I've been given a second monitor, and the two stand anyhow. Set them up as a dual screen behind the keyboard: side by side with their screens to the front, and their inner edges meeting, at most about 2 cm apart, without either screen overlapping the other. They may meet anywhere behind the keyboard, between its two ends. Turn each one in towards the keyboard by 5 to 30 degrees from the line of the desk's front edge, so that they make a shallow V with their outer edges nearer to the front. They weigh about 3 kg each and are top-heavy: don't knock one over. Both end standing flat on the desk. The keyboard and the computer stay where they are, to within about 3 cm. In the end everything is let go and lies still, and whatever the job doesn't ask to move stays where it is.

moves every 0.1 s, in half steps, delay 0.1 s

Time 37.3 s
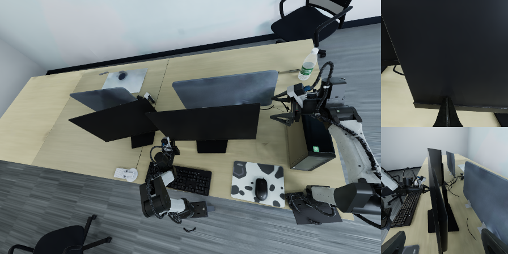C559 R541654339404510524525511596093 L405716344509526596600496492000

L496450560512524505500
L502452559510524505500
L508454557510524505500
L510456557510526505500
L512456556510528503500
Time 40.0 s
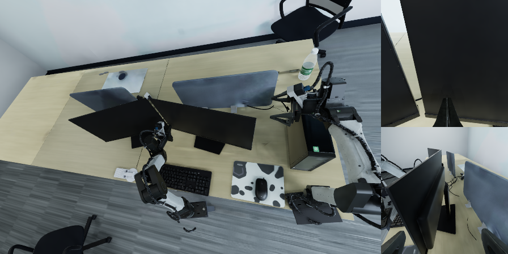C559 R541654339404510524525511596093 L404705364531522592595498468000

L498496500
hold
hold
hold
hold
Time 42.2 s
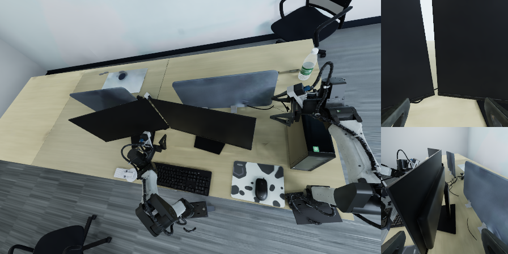C559 R541654339404510524525511596093 L395684341527518594596501472093

L506506501494508497500
L504506500494506497500
L500508502496504498500
L498510502
L498512502
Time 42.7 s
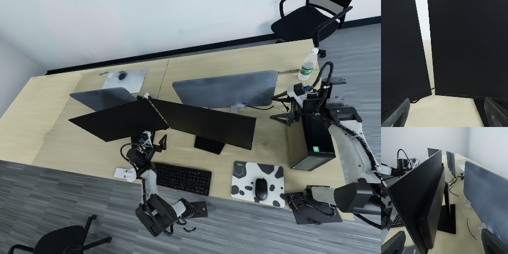C559 R541654339404510524525511596093 L396684341531520593595499469093

L498508502
hold
hold
hold
hold
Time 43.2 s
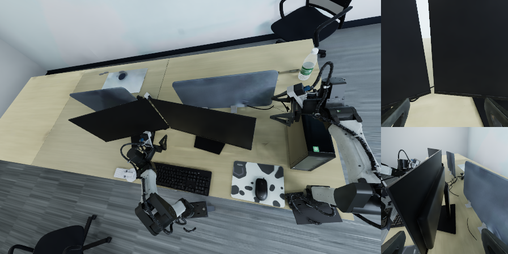C559 R541654339404510524525511596094 L396685341531521593595498469093

hold
hold
hold
hold
hold
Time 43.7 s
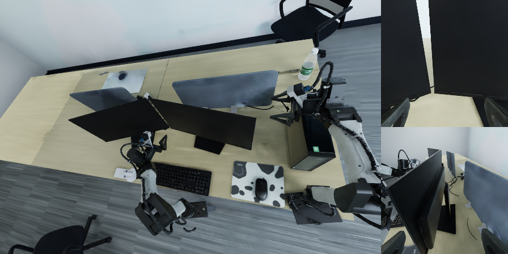C559 R541654339404510524525511596094 L396685341531521593595498469093

hold
hold
hold
hold
hold
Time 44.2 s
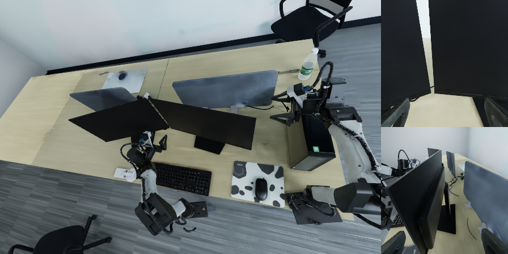C559 R541654339404510524525511596094 L396685341531521593595498469093

done
